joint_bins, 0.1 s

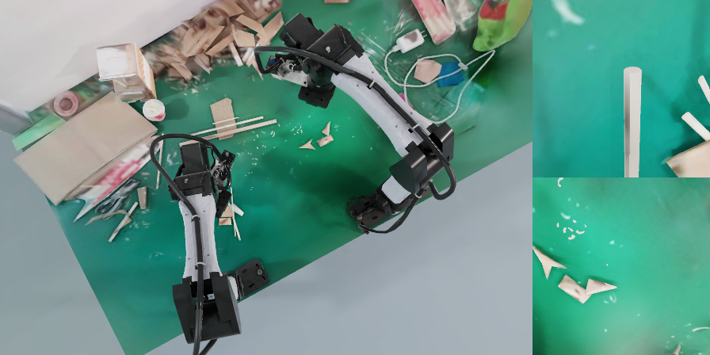R joints 13 98 96 -89 1 -28, 294 -164 190, -1 0 -100, 66 -75 0, 40. L joints -18 84 51 -59 1 38, 212 162 51, -4 1 -100, -82 -57 2, 6. Camera 87 71 1225, 9 -5 -99, -48 -88 0

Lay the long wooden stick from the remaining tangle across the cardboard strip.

128 128 128 128 128 128 112 128 127 128 128 128 128 0
